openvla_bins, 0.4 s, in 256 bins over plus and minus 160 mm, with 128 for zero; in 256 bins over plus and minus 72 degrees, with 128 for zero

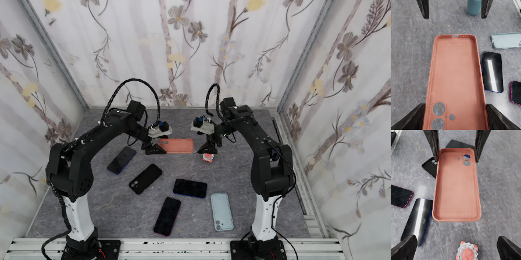R 20 51 854, -74 43 51, 0 -76 64, 95. L -132 63 866, 73 44 52, 0 77 -64, 76. Camera 877, 1 -63 -78

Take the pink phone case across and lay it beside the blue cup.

98 134 137 129 128 128 255 128 128 128 128 128 128 186
